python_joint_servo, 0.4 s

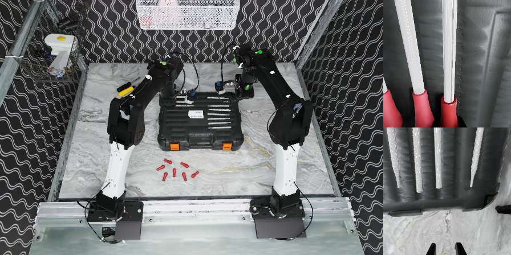R joints 16 125 122 -81 2 -74, 432 -188 151, 11 2 -99, 99 -1 11, 17. L joints -24 134 122 -73 -2 67, 436 114 92, 10 1 -100, -99 3 -10, 11. Camera -148 40 944, 48 -2 -88, -2 -100 2
right.servo_j([0.273, 2.180, 2.135, -1.409, 0.027, -1.284])
right.gripper.move(0.017)
left.servo_j([-0.423, 2.333, 2.132, -1.282, -0.043, 1.175])
left.gripper.move(0.011)

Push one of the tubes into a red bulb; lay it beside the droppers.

right.gripper.move(0.016)
left.servo_j([-0.424, 2.322, 2.159, -1.317, -0.043, 1.174])
left.gripper.move(0.025)
